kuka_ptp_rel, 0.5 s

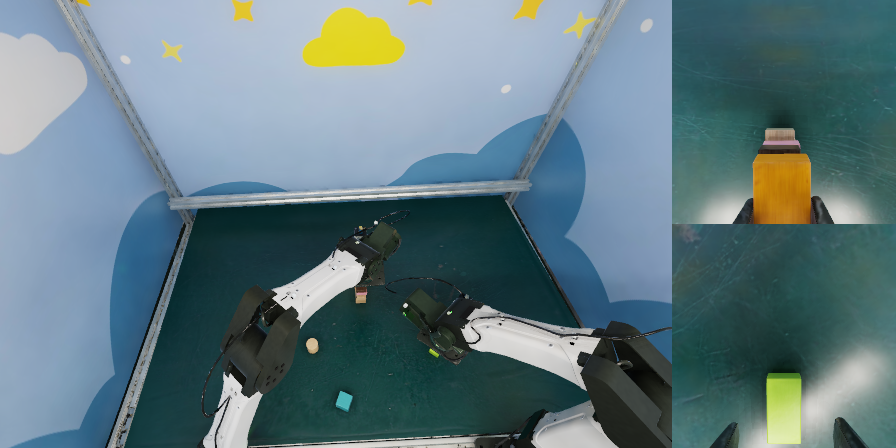R joints 41 89 48 -44 20 79, 235 -184 46, 27 -22 -94, -65 -76 -1, 57. L joints -43 124 104 -49 -16 -39, 398 -3 101, 43 -3 -90, -2 -100 2, 27. Camera -45 65 832, 65 -1 -76, -5 -100 -3

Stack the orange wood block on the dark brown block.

R: PTP_REL {A1 0.18, A2 2.02, A3 -1.97, A4 3.94, A5 -0.03, A6 0.32}
R: GRIP(56.6)
L: PTP_REL {A1 0.08, A2 1.15, A3 -0.13, A4 0.02, A5 0.31, A6 -0.03}
L: GRIP(0.0)
